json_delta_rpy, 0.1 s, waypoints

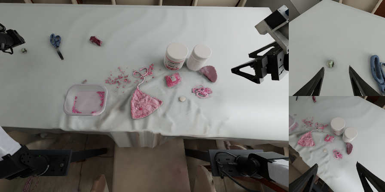R 305 -321 260, 49 38 -78, 60 -80 -1, 88. L 596 681 81, 65 38 -66, 51 -86 0, 57. Camera 80 -21 554, 37 1 -93, 0 -100 -1

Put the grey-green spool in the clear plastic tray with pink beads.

{"right": {"position": {"x": 0.2, "y": 0.3, "z": -0.1}, "rotation": {"roll": 0.0, "pitch": -0.2, "yaw": -0.3}}, "left": {"position": {"x": 8.7, "y": 17.2, "z": -8.6}, "rotation": {"roll": 0.2, "pitch": -0.2, "yaw": -2.6}, "grip": 0.63}}
